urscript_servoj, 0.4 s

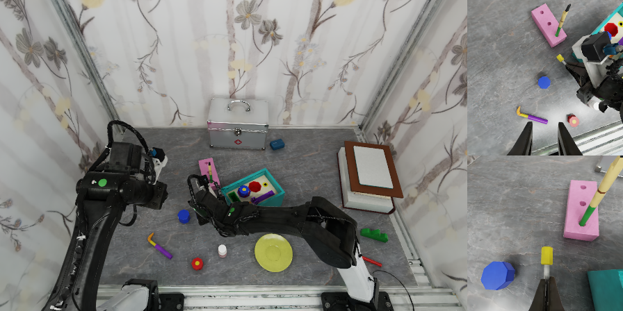R joints 64 121 85 -9 27 29, 303 152 89, 67 36 -65, 43 -90 -5, 5. L joints -5 63 75 -73 12 9, 237 259 260, 45 -21 -87, -31 -95 6, 27. Camera -127 59 881, 63 -1 -78, -1 -100 0
servoj([1.1240, 2.1123, 1.4861, -0.1533, 0.4646, 0.5042]) # right
rq_move(242) # right
servoj([-0.0806, 1.1008, 1.3050, -1.2753, 0.2008, 0.1542]) # left
rq_move(184) # left

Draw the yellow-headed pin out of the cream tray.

servoj([1.1275, 2.2337, 1.4265, -0.0427, 0.5471, 0.5429]) # right
rq_move(255) # right
servoj([-0.0721, 1.0924, 1.3014, -1.2417, 0.1634, 0.2078]) # left
